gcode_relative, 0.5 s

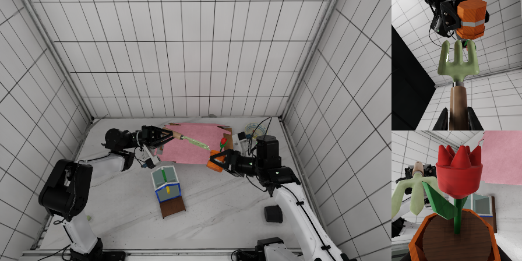R 264 -135 278, 38 85 -36, 20 -46 -86, 62. L 354 36 317, 0 -98 20, 36 -19 -91, 23. Camera -130 -64 898, 66 1 -75, 0 -100 -1

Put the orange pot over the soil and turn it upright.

T1 G91 G1 X0.1 Y0.5 Z-0.1 A0.0 B0.0 C0.0 S21.3
T2 G91 G1 X-3.7 Y1.9 Z-0.3 A-0.4 B0.6 C0.0 S0.0
